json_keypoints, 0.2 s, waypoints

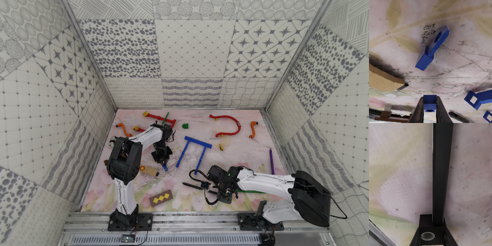R 109 -143 19, -1 -1 -100, 96 -29 0, 27. L 275 169 45, -25 -6 -97, 47 -88 -7, 16. Camera -118 57 881, 64 -1 -77, 0 -100 0
{"right": {"points": [109.9, -141.6, 139.2, 86.4, -136.5, 19.3, 131.3, -150.0, 19.1]}, "left": {"points": [305.1, 176.7, 160.5, 283.1, 153.5, 43.5, 266.2, 185.1, 45.9]}}

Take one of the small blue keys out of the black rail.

{"right": {"points": [110.4, -143.0, 139.4, 99.3, -140.3, 19.5, 118.5, -146.1, 19.3]}, "left": {"points": [333.4, 250.8, 168.4, 331.5, 233.7, 49.2, 314.8, 244.6, 49.6]}}
